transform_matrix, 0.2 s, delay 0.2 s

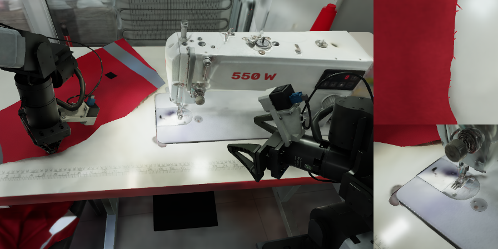R 201 -207 141, 72 58 -38, 62 -78 0, 92. L 305 195 24, -10 13 -99, -86 -51 2, 9. Camera -81 -14 530, 63 -16 -76, -18 -98 6
right matrix: 0.303 0.622 0.722 0.201 0.235 -0.783 0.576 -0.207 0.924 -0.005 -0.383 0.141; gripper: 0.092
left matrix: 0.502 -0.859 -0.098 0.305 -0.850 -0.511 0.130 0.195 -0.161 0.018 -0.987 0.024; gripper: 0.009

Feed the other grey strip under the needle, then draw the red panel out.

right matrix: 0.305 0.621 0.722 0.201 0.233 -0.784 0.576 -0.207 0.923 -0.008 -0.384 0.141
left matrix: 0.801 -0.586 -0.122 0.318 -0.580 -0.811 0.081 0.131 -0.147 0.006 -0.989 0.027; gripper: 0.000
